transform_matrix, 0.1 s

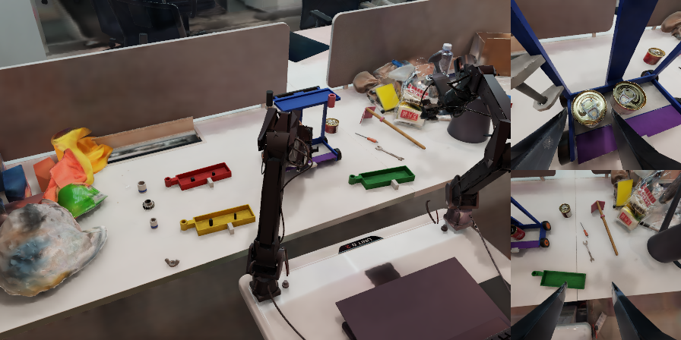R 246 -367 221, 61 -2 -79, -6 -100 -1, 62. L 436 26 74, 84 -22 -50, -25 -97 1, 62. Camera -663 619 930, 73 -32 -60, -40 -92 0
right matrix: 0.788 -0.055 0.613 0.246 -0.052 -0.998 -0.023 -0.367 0.614 -0.014 -0.789 0.221; gripper: 0.062
left matrix: 0.485 -0.247 0.839 0.436 -0.112 -0.969 -0.221 0.026 0.867 0.013 -0.497 0.074; gripper: 0.062

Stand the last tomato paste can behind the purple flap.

right matrix: 0.757 -0.030 0.652 0.280 -0.033 -0.999 -0.008 -0.357 0.652 -0.015 -0.758 0.213; gripper: 0.066
left matrix: 0.511 -0.213 0.833 0.408 -0.096 -0.977 -0.191 0.042 0.854 0.017 -0.520 0.088
